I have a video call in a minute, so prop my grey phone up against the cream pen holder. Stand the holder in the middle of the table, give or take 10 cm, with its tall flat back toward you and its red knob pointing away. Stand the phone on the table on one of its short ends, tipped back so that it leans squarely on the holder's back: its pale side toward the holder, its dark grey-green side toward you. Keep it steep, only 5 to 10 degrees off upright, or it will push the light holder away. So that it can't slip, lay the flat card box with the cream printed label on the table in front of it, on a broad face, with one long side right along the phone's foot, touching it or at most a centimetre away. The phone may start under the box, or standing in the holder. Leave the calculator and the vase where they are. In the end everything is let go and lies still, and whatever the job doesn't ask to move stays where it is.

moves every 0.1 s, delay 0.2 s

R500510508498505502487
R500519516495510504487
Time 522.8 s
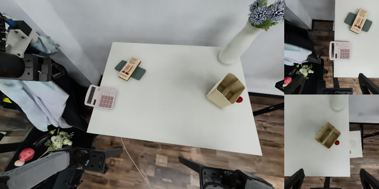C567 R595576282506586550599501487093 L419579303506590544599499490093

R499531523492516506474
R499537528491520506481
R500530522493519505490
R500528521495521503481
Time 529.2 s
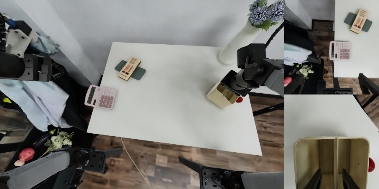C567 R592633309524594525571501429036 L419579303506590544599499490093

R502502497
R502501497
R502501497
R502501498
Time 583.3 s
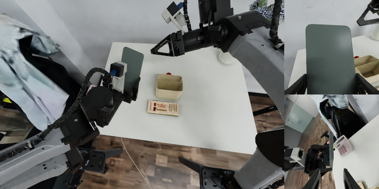C567 R503580320406533503527572564039 L481598309535526590592507462082

L501497500
L501497500
L501497500
L501497500
L501497500
R490503499500499501500 L501497500
R480507499500498502500 L501497500
R472510499 L501498500
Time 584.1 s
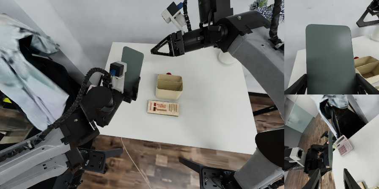C567 R503580320406533503527572564039 L481597309535525590592507462082

R470512499
R477510502500500502500
R482508505
R486507507
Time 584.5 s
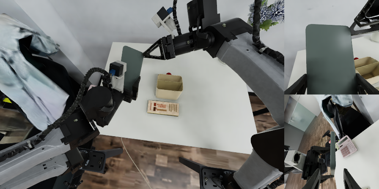C567 R495582318405531499523573564039 L481597309536525590592506462082

R487506506501503499500
R487507505500503499500
R490507505500503498500
R491507506500503498500
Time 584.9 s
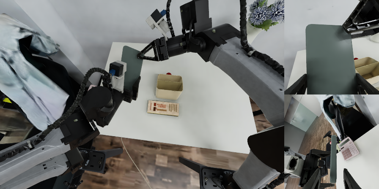C567 R491583318404529498521573564039 L482597309536524590592506462082

R492508506500503498500
R490506505501503499500
R491503505502503499500
R494502505502503499500
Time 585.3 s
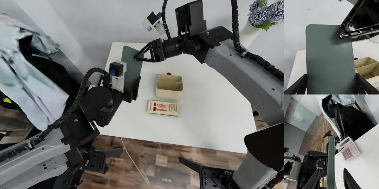C567 R488585318405530498522574563039 L482597309536524590592506462082

R497503505501503499500
R498504505501503499500
R498504505501503499500
R499504505501503499500
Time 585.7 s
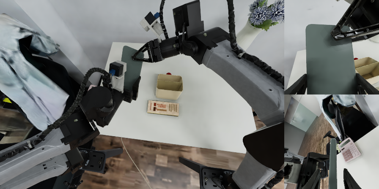C567 R487585318404529498521574564039 L482597309536524590592506462082

R499505504501503498500
R499505504501503498500
R499505504501503498500
R499505503
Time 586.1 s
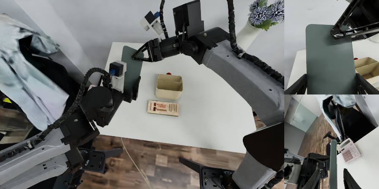C567 R487585319404529499521574564039 L482597309536524590592506462082

R499505503
R499505503
R499505503
R499505503
R499504503501502499460
R499505503501502499460
R499504503501502499482
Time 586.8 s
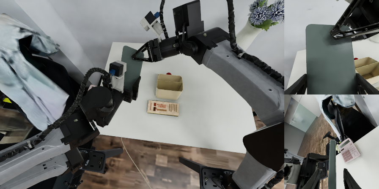C567 R487585319404529499522574564029 L482597309536524590592506462082

R499503502500501499492
R499503502500501499492
R499503502500501499492
R499503502
R499503502
R499503502
R499502502
R499502501
hold
